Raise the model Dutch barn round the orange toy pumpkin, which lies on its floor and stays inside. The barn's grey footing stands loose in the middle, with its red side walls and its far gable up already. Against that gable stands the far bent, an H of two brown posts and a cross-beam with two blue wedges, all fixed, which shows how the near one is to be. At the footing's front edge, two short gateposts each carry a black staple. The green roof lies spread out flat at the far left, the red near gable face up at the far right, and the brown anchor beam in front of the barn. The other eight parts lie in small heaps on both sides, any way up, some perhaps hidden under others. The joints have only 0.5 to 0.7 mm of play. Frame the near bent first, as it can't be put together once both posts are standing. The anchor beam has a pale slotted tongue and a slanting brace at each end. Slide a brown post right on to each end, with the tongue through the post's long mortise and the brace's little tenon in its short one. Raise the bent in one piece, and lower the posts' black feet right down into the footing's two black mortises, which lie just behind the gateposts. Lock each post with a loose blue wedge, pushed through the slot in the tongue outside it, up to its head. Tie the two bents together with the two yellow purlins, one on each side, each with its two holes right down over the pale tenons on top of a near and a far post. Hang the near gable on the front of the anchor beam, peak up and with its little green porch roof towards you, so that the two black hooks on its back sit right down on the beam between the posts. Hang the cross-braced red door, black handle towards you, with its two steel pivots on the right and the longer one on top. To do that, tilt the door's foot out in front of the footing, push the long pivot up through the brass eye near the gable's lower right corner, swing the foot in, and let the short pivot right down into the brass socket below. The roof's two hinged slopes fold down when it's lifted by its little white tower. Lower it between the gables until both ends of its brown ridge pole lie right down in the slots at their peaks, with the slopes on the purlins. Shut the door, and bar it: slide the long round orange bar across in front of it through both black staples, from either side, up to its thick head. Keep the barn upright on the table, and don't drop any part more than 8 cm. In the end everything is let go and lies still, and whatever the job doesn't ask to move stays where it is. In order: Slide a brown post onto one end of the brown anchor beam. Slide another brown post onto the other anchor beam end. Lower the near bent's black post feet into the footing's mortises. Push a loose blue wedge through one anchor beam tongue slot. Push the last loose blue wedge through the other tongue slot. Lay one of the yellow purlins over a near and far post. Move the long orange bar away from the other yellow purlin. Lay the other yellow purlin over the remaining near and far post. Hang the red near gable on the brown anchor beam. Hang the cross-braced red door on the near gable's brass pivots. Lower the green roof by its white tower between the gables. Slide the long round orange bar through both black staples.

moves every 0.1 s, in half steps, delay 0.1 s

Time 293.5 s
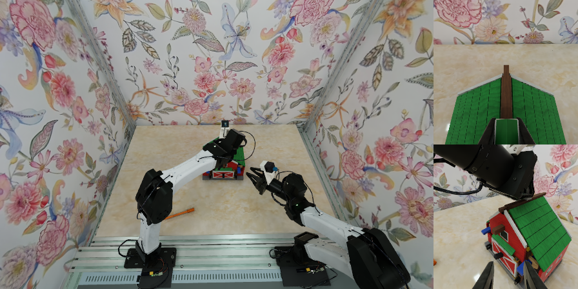C549 R535666357422508562562499579030 L508662395498555584600500503018

L503512497
L503510497
L503510497
L501506499
L501506499
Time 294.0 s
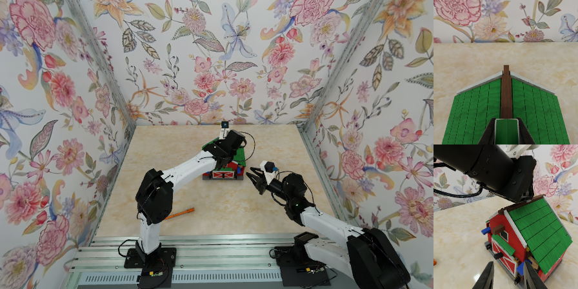C549 R535666357422508562562499579030 L508664395498555583600500503018

L501506499
L501506499
L501504499
L501504499
L501504499
L501504499
L501504499
L501504499
L501504499
L501504499
L501504499
L501504499
L501504499
L499480499501500499490
L497458500506498497490
L497458500506498497507
L500458500507498495500
L499458501507498495514
L499458501508498494510
L499458501507498495511
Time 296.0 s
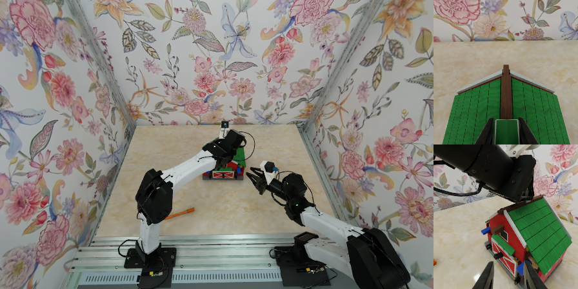C549 R535666357422508562562499579030 L508664395498557582600500502026

L496458502508496497505
L495456493507496498505
L493464483506496500500
L490464472501494501500
L488464462501494501500
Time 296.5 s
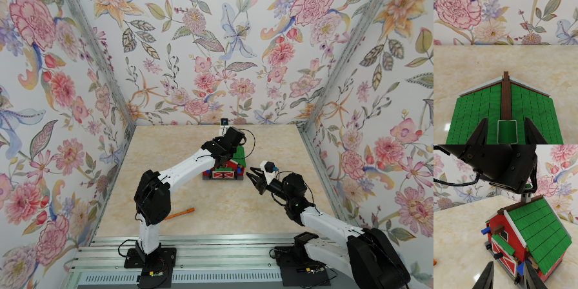C549 R535666357422508562562499579030 L508659394499555583600498503034

L490472445499494504500
L487480431499494507500
L486492423496496507500
L485506419492496509500
R499502499 L472528421483498509500
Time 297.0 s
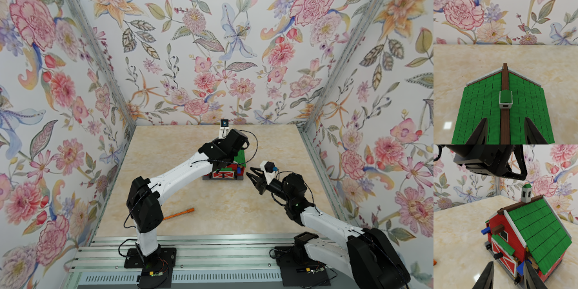C549 R535666357422508562562499579030 L508651383500555583600497502034

R499504499 L461546424476500511500
R488514495497494494500 L440550429471500511500
R480524490494490492500 L430546431471502509500
R475530488494488489500 L432540438471502506500
R464532481494482486500 L428540440471502506500
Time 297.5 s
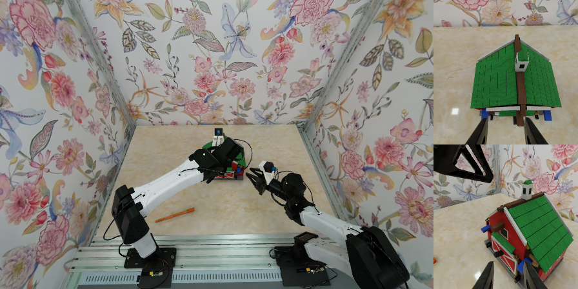C549 R534668358421510561561500579030 L501653369500564577600499501034

R456534474493476483500 L424540444471500506500
R453532471495474482500 L424544444469500507500
R447536469496470480500 L423544439469502507500
R444540466495468479500 L423540439469502507500
R444542466493468478500 L425542440471504509500
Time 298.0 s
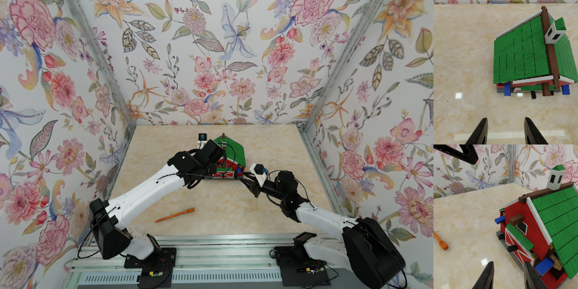C549 R526673354415520550550498586030 L486655360501574567600498501034

R442536463495466479500 L425540440471504509500
R440532462496464478500 L425540440469504510500
R451528464496470480500 L438538449472506510500
R447534460493466478506 L441536452475506510500
R440544456492462476506 L441538455475506510500
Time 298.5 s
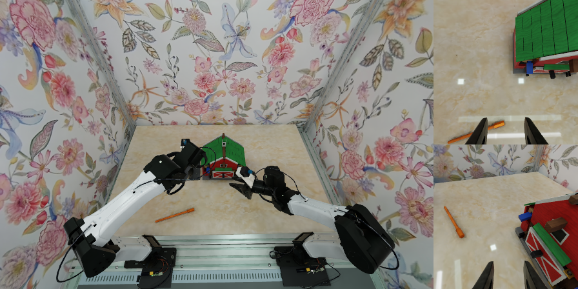C549 R515677350411531533533495594031 L472656350501581558600497503034

R428554451489456471500 L443536456476504508500
R427560447487454469500 L447534460479504508500
R454546456489466476500 L467532470482506508500
R457546453489466476500 L473532473482506508500
R452548449487462475500 L473532476482506508500
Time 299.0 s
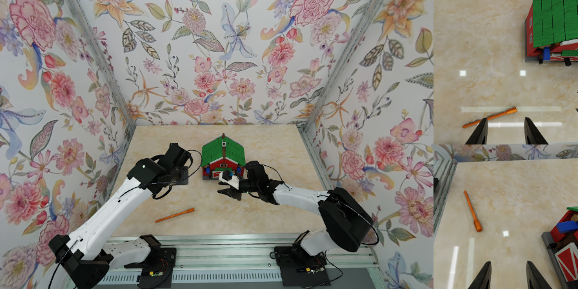C549 R502684345412545512511496599035 L463657345500585552600497504034

R435552444486454471500 L470530476482504508500
R433556440484452470500 L470528476485504508500
R440554441486456471500 L476528479486504506500
R446550443484458472500 L479528481486504506500
R455544448486464477500 L481528483486504506500
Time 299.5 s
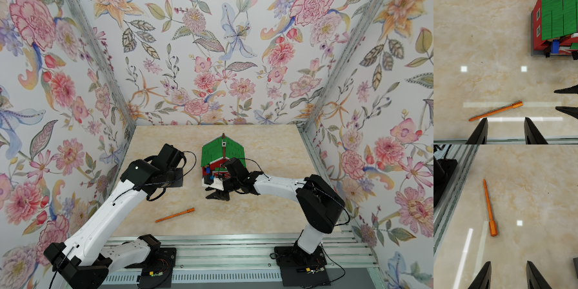C549 R487691341419558490487500599035 L458658342500587549600498504034

R461538454488468481500 L484528485486504506500
R471536458488474484500 L485528484486504506500
R474532460489476485500 L485528484486504506500
R480530466491482489500 L485526484488504508500
R484528467491484492500 L484526485488504508500
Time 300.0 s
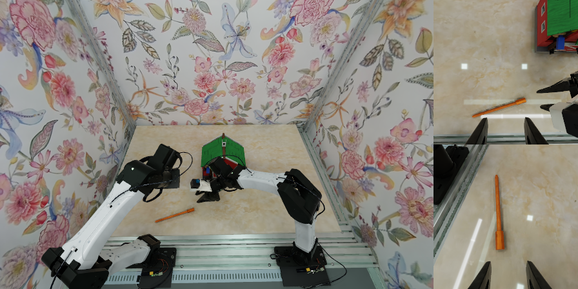C549 R478695338427564477473503596035 L455658340500588547600498504034

R490528469491488495500 L487526488489502506500
R489526474491490495500 L490526491489502506500
R492524476493492496500 L494524492489502506500
R492522476493492496500 L495524493490504505500
R495522476494492497500 L497524494490502505500
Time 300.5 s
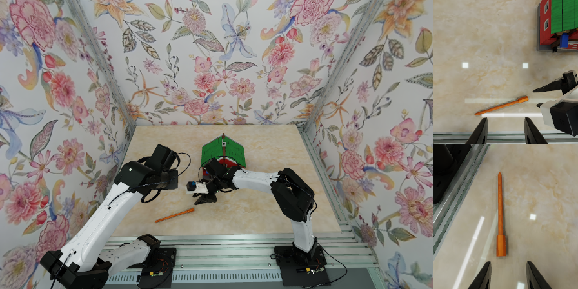C549 R475698336429566475470505595035 L454658340500589546600498505034

R493524478493494499500 L497524494490502505500
R493524478493494499500 L498520496492502506500
R496524478493494496500 L500514497493502505500
R499522477493494496500 L500510500
R500518479493494496500 L500506500
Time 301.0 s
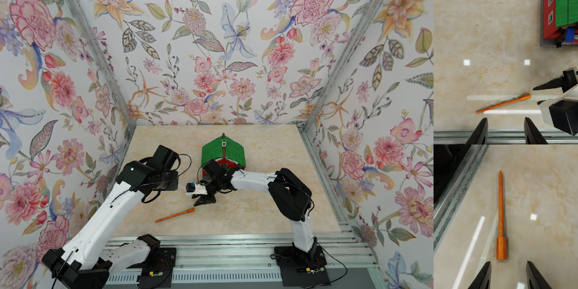C549 R474700336429566474469505595035 L454660339498590543600500504034

R500516479493494496500
R500514479493494496500
R500514479493494496500
R500512482494496497500
R502506486494496500500
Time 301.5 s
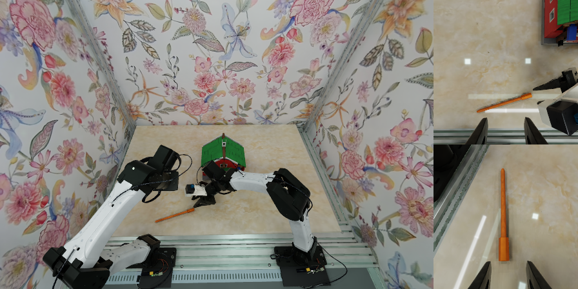C549 R474702335430566472468506595035 L454661339498591542600501503034

R502502491
R503502494
R504504496
R504504498
R504506498
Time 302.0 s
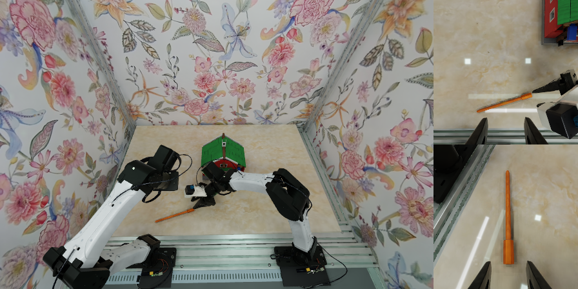C549 R473702333430565470467508594035 L454661339498591542600501503034

R504506501
R504506501
R503506500
R503504500
hold
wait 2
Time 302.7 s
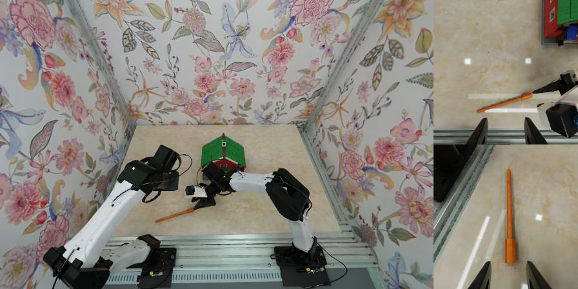C549 R474702333431565470467509594035 L454661339498591542600501503034

hold
R493506502
R486514504503502503500
R482524502
R479526500
R480524495503500500500
R480520495
R483516498
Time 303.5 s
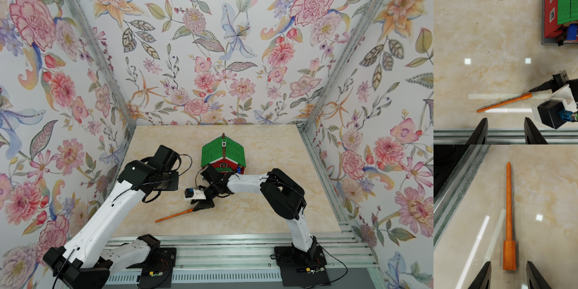C549 R472708332431565469466509594035 L454661339498591542600501503034

R483512501
R483508504
R483508504
R486510504
R487512502
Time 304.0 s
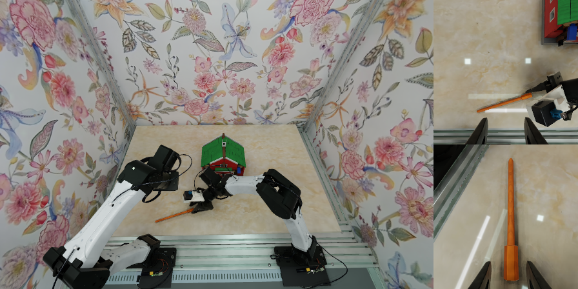C549 R471711331431565468465509593035 L454661339498591542600501503034

R487512502
R489512501
R492510500
R493506502
R493504505
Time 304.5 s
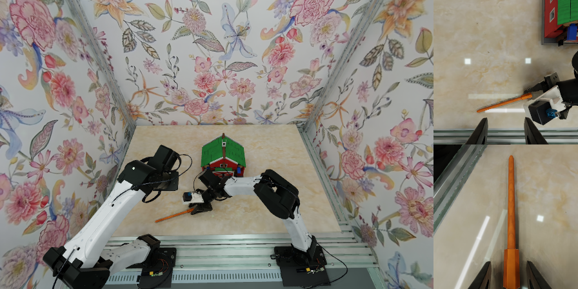C549 R470713331431565468465508593035 L454661339498591542600501503034

R493502505
R493502505
R494502503
R494502503
R497500503
